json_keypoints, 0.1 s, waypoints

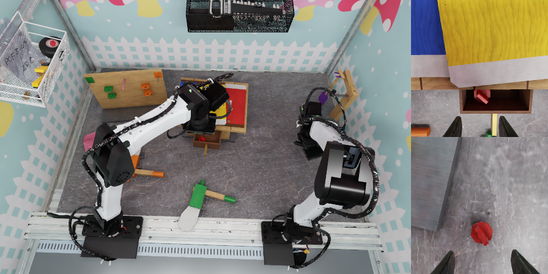R 296 -413 59, 11 -40 -91, -97 -25 0, 55. L 315 13 162, 27 -3 -96, -8 -100 1, 36. Camera -139 -19 922, 48 2 -87, 4 -100 0
{"right": {"points": [283.7, -364.2, 168.1, 333.0, -403.1, 59.2, 260.0, -422.0, 59.0]}, "left": {"points": [282.6, 16.2, 277.9, 312.4, -15.1, 162.5, 317.0, 40.6, 162.1]}}

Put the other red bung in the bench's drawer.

{"right": {"points": [283.7, -365.9, 162.4, 333.3, -405.3, 53.7, 260.2, -424.5, 53.6]}, "left": {"points": [282.6, 16.2, 277.8, 312.8, -14.6, 162.5, 317.4, 40.6, 162.2]}}
